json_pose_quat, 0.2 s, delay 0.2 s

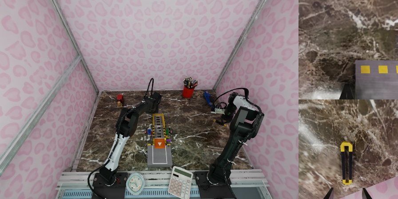R 367 -503 49, -5 -7 -100, 82 -58 0, 41. L 484 47 14, 36 0 -93, -1 -100 0, 0. Camera -122 59 876, 65 1 -76, -1 -100 -2
{"right": {"position": [0.367, -0.503, 0.049], "rotation": [0.021, 0.887, 0.460, -0.041], "gripper": 0.041}, "left": {"position": [0.484, 0.047, 0.014], "rotation": [0.001, 0.983, -0.007, 0.181], "gripper": 0.000}}

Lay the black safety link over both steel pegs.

{"right": {"position": [0.365, -0.502, 0.025], "rotation": [0.021, 0.885, 0.464, -0.041], "gripper": 0.040}, "left": {"position": [0.484, 0.036, 0.014], "rotation": [0.002, 0.982, -0.006, 0.190]}}
